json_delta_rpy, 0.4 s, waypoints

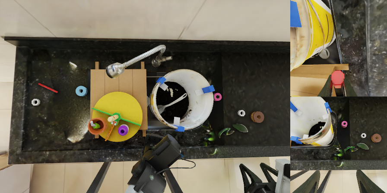R 268 -381 261, 57 0 -82, 0 -100 0, 69. L 329 -85 98, 22 -17 -96, -96 16 -25, 20. Camera 459 -10 692, 8 -7 -99, -1 -100 6

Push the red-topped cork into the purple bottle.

{"right": {"position": {"x": 0.2, "y": 0.0, "z": 0.2}, "rotation": {"roll": 0.0, "pitch": 0.1, "yaw": -0.1}, "grip": 0.74}, "left": {"position": {"x": 10.9, "y": 45.0, "z": 66.5}, "rotation": {"roll": -27.2, "pitch": 0.5, "yaw": 13.4}, "grip": 0.00}}
